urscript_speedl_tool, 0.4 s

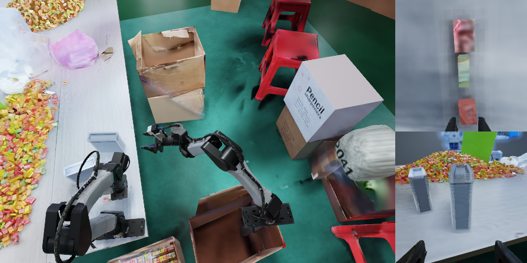R -271 891 493, -100 3 0, 0 2 100, 70. L -359 960 262, -16 99 -5, -23 1 97, 22. Camera 990, -2 86 52, 100 2 0

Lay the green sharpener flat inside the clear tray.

speedl(in_tool([0.000, 0.000, 0.000, 0.00, 0.00, 0.00]), a=5) # right
rq_move(62) # right
speedl(in_tool([0.044, -0.003, -0.028, -0.01, -0.14, 0.02]), a=5) # left
rq_move(195) # left
